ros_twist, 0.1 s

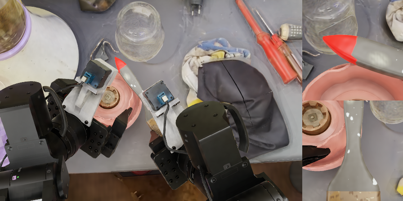R 279 -29 145, 53 30 -79, 46 -89 -3, 40. L 345 62 113, 53 -52 -67, -68 -74 3, 83. Camera 193 9 824, 19 -3 -98, -14 -99 0

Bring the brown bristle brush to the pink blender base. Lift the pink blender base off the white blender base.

right_twist: {linear: {x: -0.039, y: 0.007, z: -0.142}, angular: {x: -0.01, y: 0.03, z: -0.76}}
right_gripper: {position: 0.028}
left_twist: {linear: {x: -0.046, y: 0.034, z: -0.046}, angular: {x: -0.02, y: -0.02, z: 0.35}}
left_gripper: {position: 0.072}
